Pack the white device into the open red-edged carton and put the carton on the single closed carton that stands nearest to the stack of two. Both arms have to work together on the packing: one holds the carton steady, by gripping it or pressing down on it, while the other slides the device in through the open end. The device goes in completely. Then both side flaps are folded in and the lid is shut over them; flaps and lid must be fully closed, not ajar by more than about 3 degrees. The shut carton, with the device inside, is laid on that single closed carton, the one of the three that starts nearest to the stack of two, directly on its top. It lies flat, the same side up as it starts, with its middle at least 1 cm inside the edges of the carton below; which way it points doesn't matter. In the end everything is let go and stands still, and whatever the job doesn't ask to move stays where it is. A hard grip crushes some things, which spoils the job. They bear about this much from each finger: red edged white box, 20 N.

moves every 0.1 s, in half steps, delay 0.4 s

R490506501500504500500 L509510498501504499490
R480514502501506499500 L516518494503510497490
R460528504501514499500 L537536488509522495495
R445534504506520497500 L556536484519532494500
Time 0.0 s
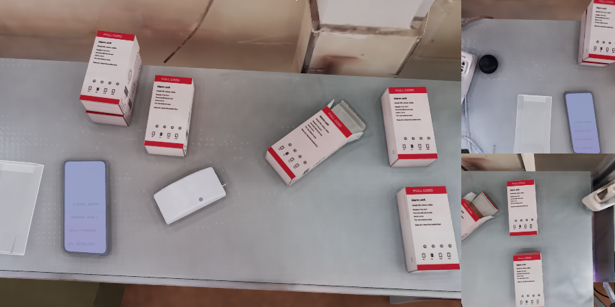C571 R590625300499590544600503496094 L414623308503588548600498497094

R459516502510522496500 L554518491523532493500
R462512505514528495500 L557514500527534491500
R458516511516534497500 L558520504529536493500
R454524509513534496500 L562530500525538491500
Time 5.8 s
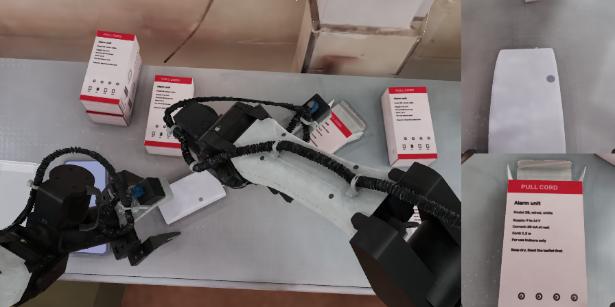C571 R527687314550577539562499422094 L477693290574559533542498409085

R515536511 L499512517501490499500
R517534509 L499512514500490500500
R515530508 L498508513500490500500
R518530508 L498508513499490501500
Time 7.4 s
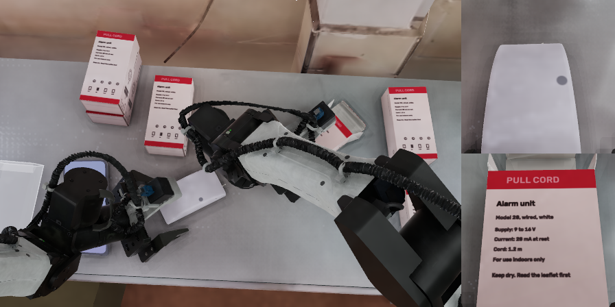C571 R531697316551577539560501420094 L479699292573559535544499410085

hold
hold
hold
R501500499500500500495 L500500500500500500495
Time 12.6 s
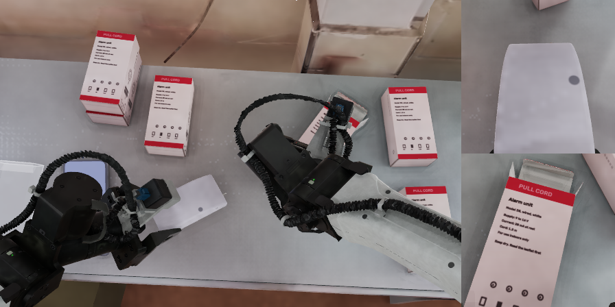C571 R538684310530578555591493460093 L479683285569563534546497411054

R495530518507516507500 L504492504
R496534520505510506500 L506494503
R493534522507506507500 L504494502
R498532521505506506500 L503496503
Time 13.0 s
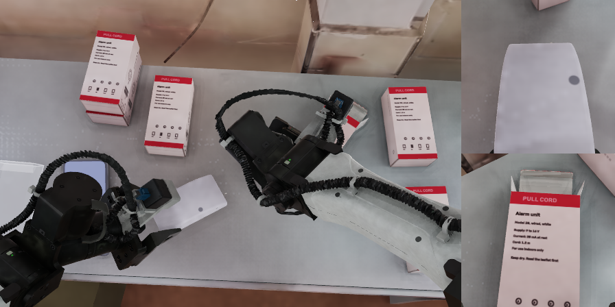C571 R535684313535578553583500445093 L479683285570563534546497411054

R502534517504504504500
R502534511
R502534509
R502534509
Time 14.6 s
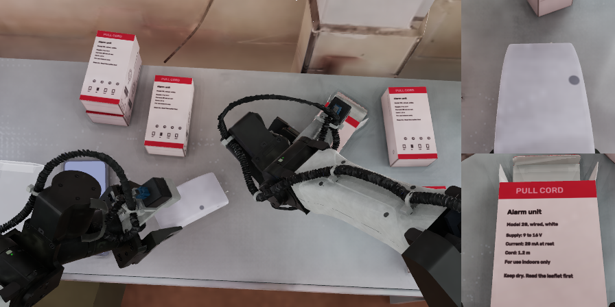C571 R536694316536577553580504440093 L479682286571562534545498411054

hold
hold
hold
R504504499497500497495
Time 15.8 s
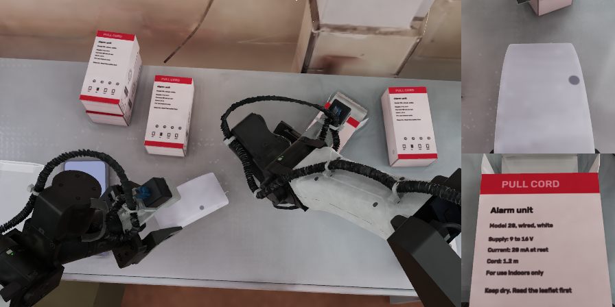C571 R538698317538578551580500440083 L479682286570562534545498411054

R500494500500500500494
R500494500500500500494
R500494500500500500494
R500494500500500500494
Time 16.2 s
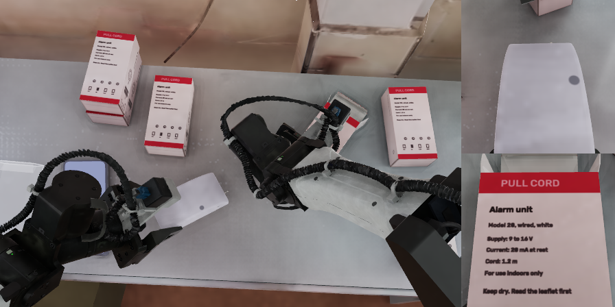C571 R538698317538577550580500440075 L479682286570562534545498411054

R499494501500500500495
R499494501
R499494501
R499494501
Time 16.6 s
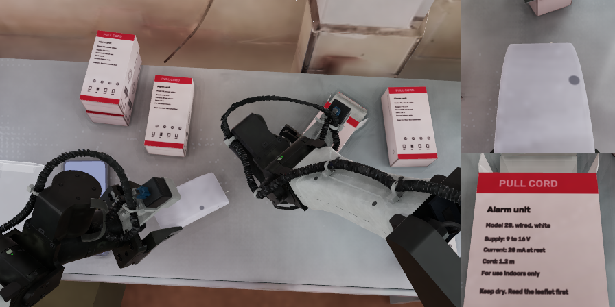C571 R538698316538577550580499440066 L479682286570562534545498411054

R499494501500500500507
R497496503
R497496503
R496496504
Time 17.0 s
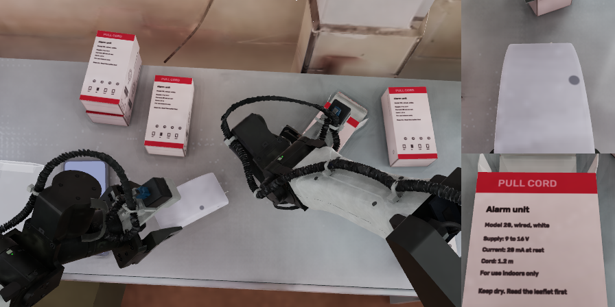C571 R538698316539577550580499440065 L479682286570562534545498411054

R496496504
R496496504
hold
hold
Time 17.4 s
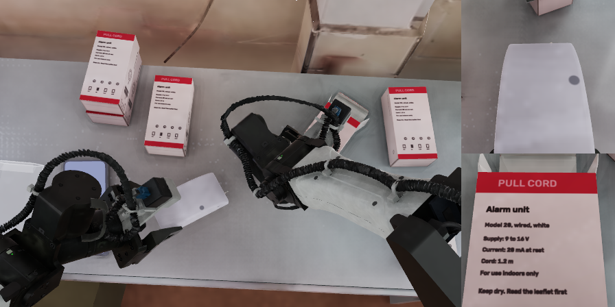C571 R538698316539578550580498440065 L479682286570562534545498411054

hold
R500492500500498500500
R499486499500494500500
R497466497500484500500
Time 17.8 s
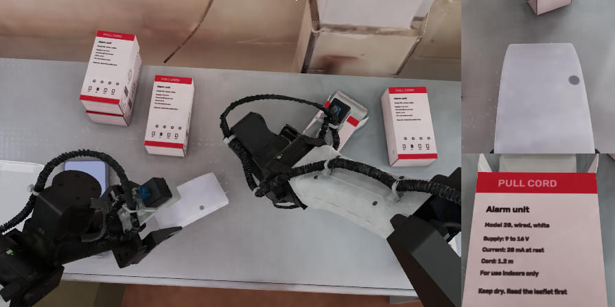C571 R538698317539577550580499440065 L479682286570562534545498411054

R496446496500474500500
R495434488500462500500
R498440480497454500500
R496458474496448501500
R491470475496444501500
R487480480497440503500
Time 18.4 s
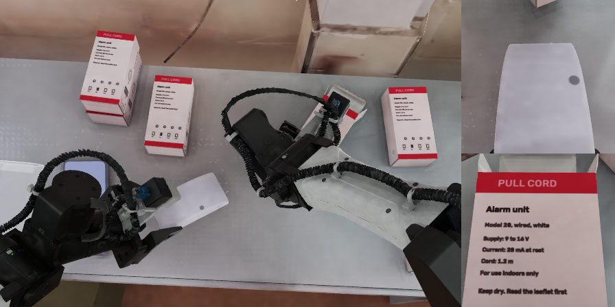C571 R537692317535577554584499446065 L479682286570562534545498411054

R482484484498440504500
R478490485498438507500
R475492485500436508500
R474492483500436508500
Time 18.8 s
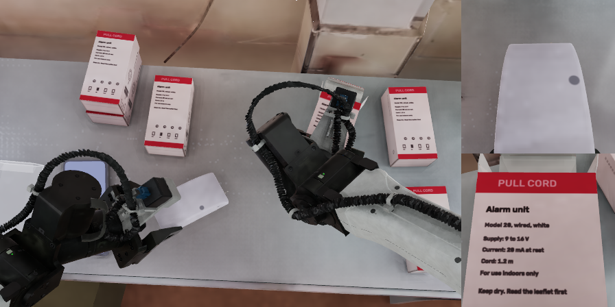C571 R539683313524577559594496467065 L479682286570562534545498411054

R471490483501436510500
R468490483504434510500
R468490483502434511500
R467488481502432511500
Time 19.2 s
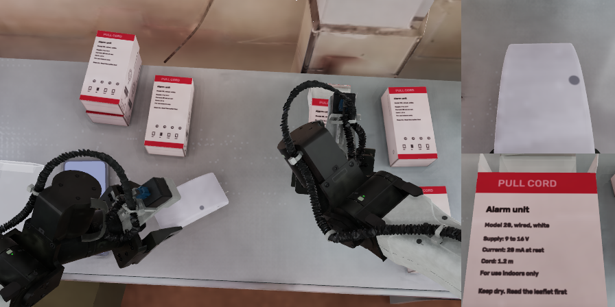C571 R540681310509579561600494493065 L479682286570562534545498411054

R464486481504432513500
R464484478504430513500 L499500499
R464486476504430513500
R465486473504430513500 L500494494500498500500
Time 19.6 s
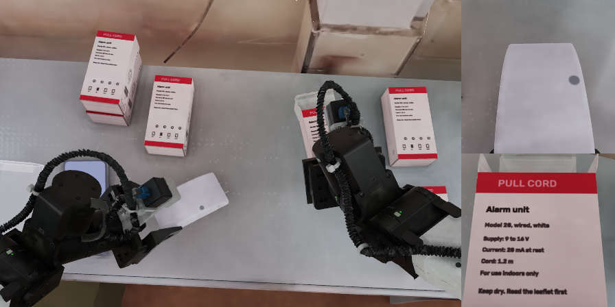C571 R541679307492580559598495520065 L479682286570562534545498411054

R466490466502430511500 L500488492
R468492462501428510500 L502478487
R469494463499428511500 L502472485
R469492466501428513500 L504472480497496503500
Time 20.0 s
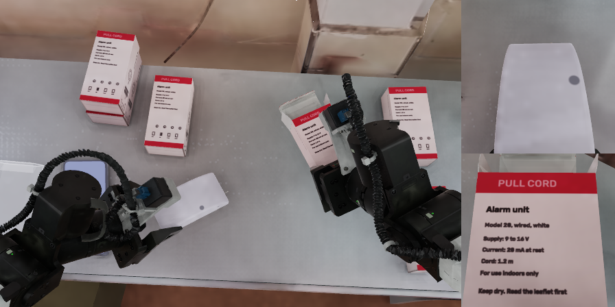C571 R541677305476580555589496545065 L479682286570562534545498411054

R467488473502428514500 L503476476496494504500
R463484480502428514500 L498480477496492504500
R463484485503428516500 L497482479494492505500
R465486483502428514500 L497480481496492504500
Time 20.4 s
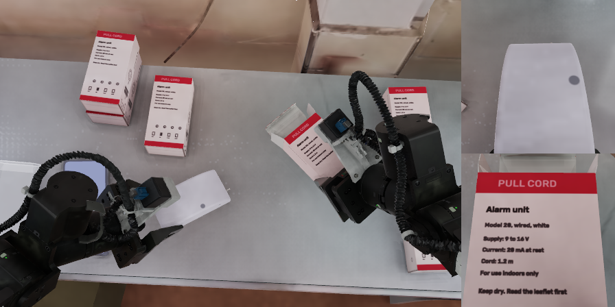C571 R541677302462581545573497568065 L480678286572559536545499411054

R468488480501430516500 L497478481496492504500
R469488477499430517500 L500476482496492504500
R470490476499432517500 L501476483497492503500
R473490473498432518500 L505480488497492503500
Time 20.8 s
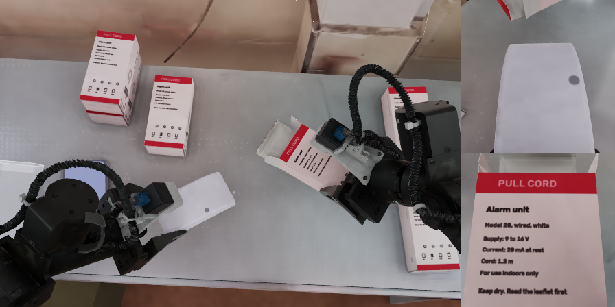C571 R541676300452582531551498586065 L482672283572558537545500411054

R475490472495434518500 L508486490497492503500
R476490473495438518500 L512494495497492503500
R475490472495444518500 L513502499497492503500
R476490470493454519500 L511508501497492503500
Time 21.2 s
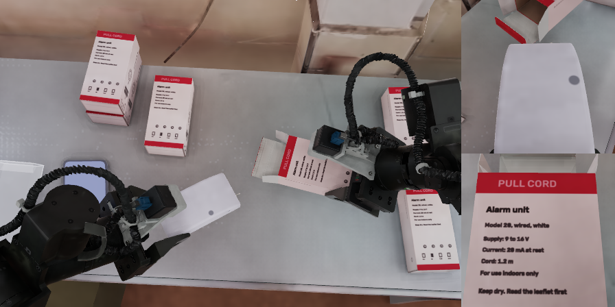C571 R540676300445582516524498597065 L484667281573558537545501411054

R477490475492462518500 L514506504497494503500
R478492479491470519500 L518498505500494500500
R478492482491474519500 L519492507501494499500
R478492485489482518500 L518490505503494497500
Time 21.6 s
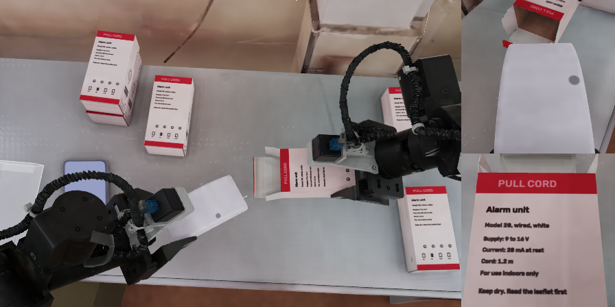C571 R540676300444583500496497600065 L486666280572558537545500411054

R478492485489488518500 L517488507503494494500
R477492486489494518500 L514488506503494494500
R478494485489496518500 L510488508503494494500
R478494488488498519500 L508488506504496496500
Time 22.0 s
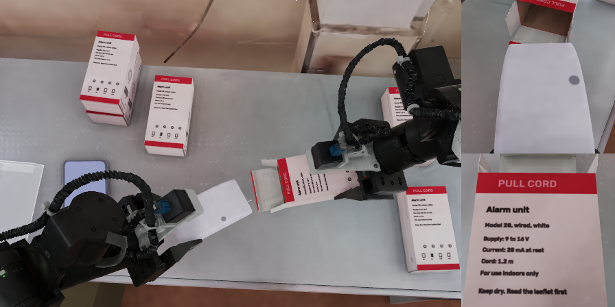C571 R540676299444583492481497598065 L488668279571561536545500411054

R478494488488500519500 L508488506504496496500
R478494488488500519500 L508488506504496496500
R479492489491500517500 L505490506503496497500
R482490492494500514500 L504492504
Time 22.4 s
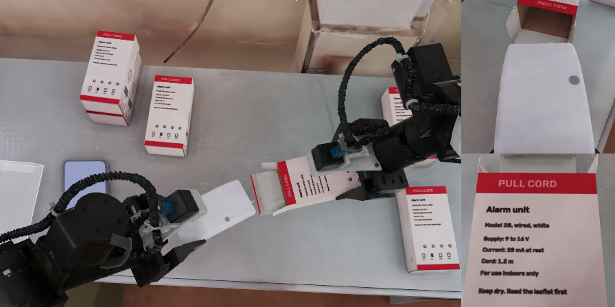C571 R540676299445583490478497597065 L489668279571561536546499411054

R488492495495500510500 L501496504
R492496497497500506500
R496498498
hold
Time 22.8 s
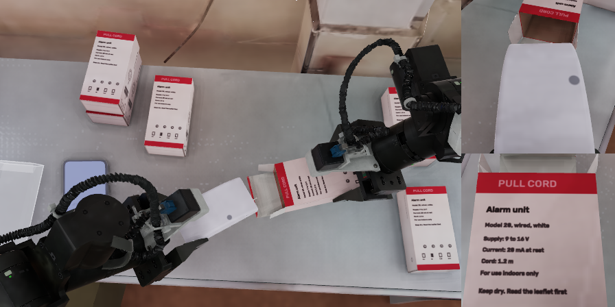C571 R538676298441580487478499597065 L490667280571560537547500412054

hold
hold
hold
L506494503502500496500
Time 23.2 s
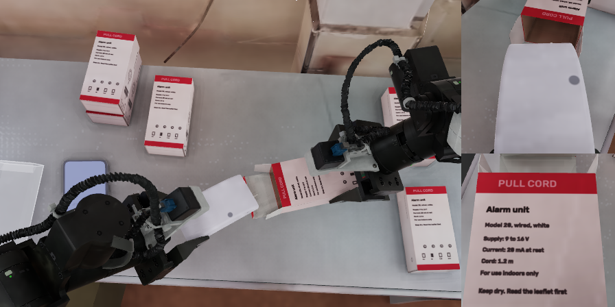C571 R537675297438577486478500597065 L490666280571559538547500412054

L512486508506500492500
L524500511505502493500
L532514512503504497500
L535526509499506501500
L538522506499506501500
L536508508
L536498508503506497500
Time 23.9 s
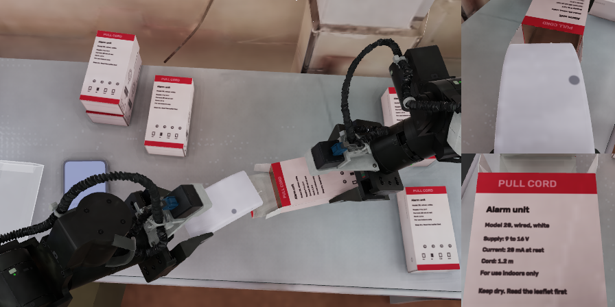C571 R537675298438577486478500597065 L492666281572557539547500412054

L530494503502506496500
L524494497502506496500
L525494491503510497500
L529496487503514497500
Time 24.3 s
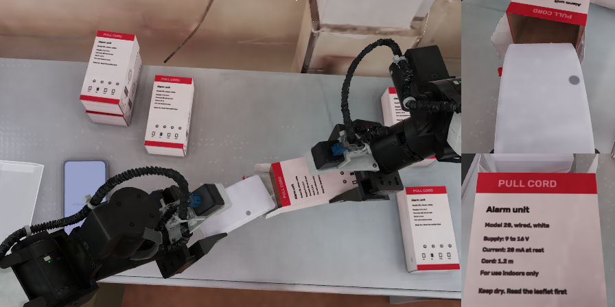C571 R537675298438577486478500597065 L497672282571561536545500411054

L533500497503522497500
L537502502503530497500
L539504513503534497500
R497498506 L537502517502536496500
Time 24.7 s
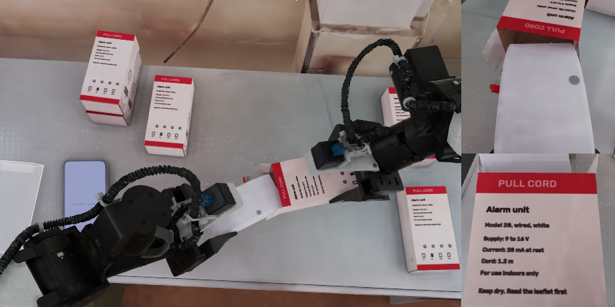C571 R537675297438577486478500597065 L500672283572560535543500410054

R497498506 L528500510502530496500
R497498506 L526500508502528496500
R497498506 L525502504501526499500
R498498504 L528504507501526499500
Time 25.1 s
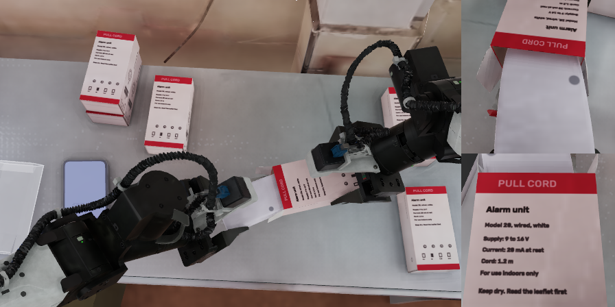C571 R537675297439578485477501597065 L505673285574561529537500407054

L520504501500522500500
L511504501499518499500
L507506502499514499500
L506508503497512500500
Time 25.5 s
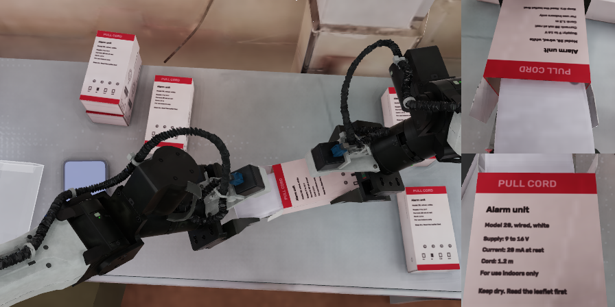C571 R537675297439578485477500597065 L510674289577560522528500404054

L508508506499510501500
L508506509499508501500
L504506507499508501500
L499508501499508501500
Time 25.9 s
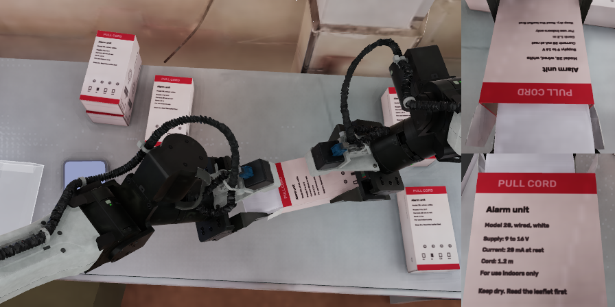C571 R537675298439578486477500597065 L512674290578559519523500403054

L494510497497508503500
L493510493497508503500
L495510494497506503500
L493512493497506503500
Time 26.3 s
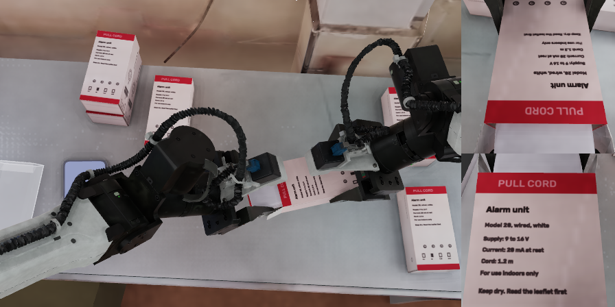C571 R537675298439578486477500597065 L515673292579559518523500403054

L492512494497506503500
L493510495497504503500
L495510494
L496510493
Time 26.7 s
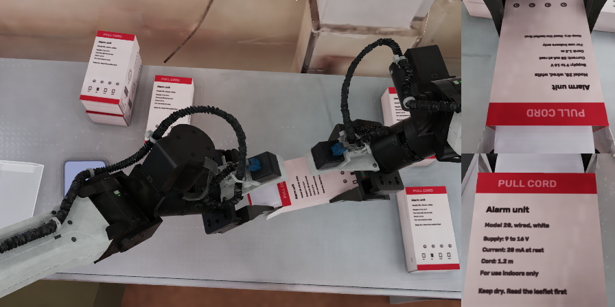C571 R537675298439578486477500597065 L515673292579559518522500402054

L496510493
L496508496
L496508496
L497506497
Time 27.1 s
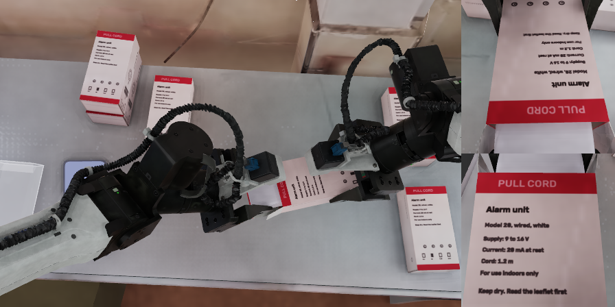C571 R537675298439578486478500597065 L514673292580558516520500402054

L497506497
L499504499
L499504499
L499504499
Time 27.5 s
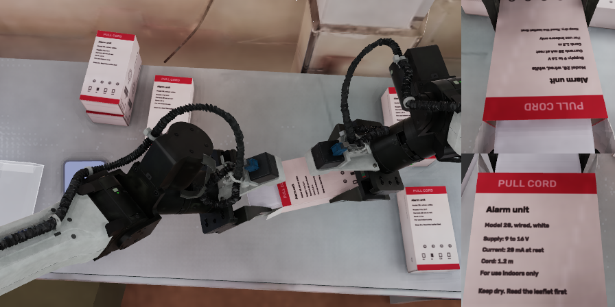C571 R537675298439578486478500597065 L514674292579559516520500402054

L499504499
hold
L499504499
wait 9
L500498500500500500514
L500498500500500500506
hold
hold
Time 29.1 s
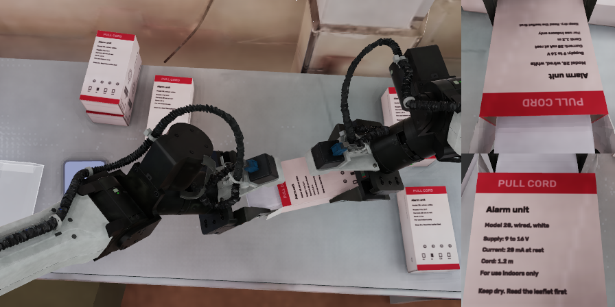C571 R537675298439578486478500597065 L514675292579560515520499402054

hold
hold
hold
L501490504504500496500
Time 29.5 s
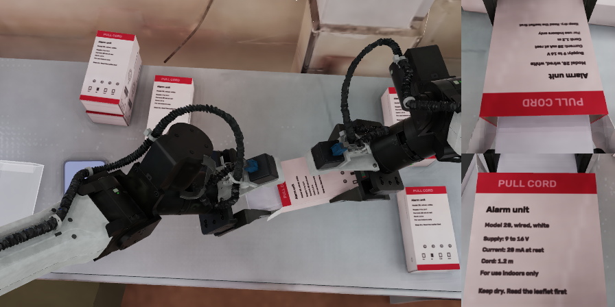C571 R537675298439578486478500597065 L514675292579560515520499402060

L504480510509498489500
L486482505512496486500
L472484501514494485500
L464478502515492484500
L478462512516494482500
L487462512515494484500
L489468512512496486500
